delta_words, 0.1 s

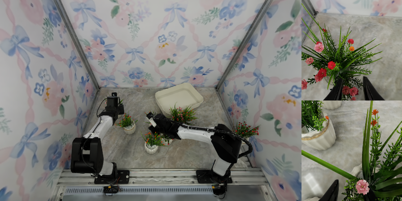R 10 797 402, -51 72 48, 68 0 73, 34. L -235 742 526, -8 66 74, 99 1 11, 35. Camera 884, 0 78 62, 100 0 0

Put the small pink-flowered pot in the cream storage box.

R right 2 down 7 near 1 tipaway 0 close 1 L right 0 tipaway 0 close 1
